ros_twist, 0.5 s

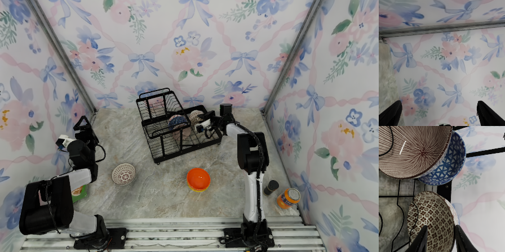R 579 -123 111, 54 73 -42, 39 22 89, 35. L 413 412 248, 95 30 9, -6 -12 99, 93. Camera -125 -42 895, 64 -2 -77, -1 -100 2

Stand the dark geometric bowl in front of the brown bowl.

right_twist: {linear: {x: -0.110, y: -0.021, z: 0.021}, angular: {x: 0.07, y: 0.33, z: -0.15}}
right_gripper: {position: 0.036}
left_twist: {linear: {x: 0.000, y: 0.000, z: 0.000}, angular: {x: 0.00, y: 0.00, z: 0.00}}
left_gripper: {position: 0.093}
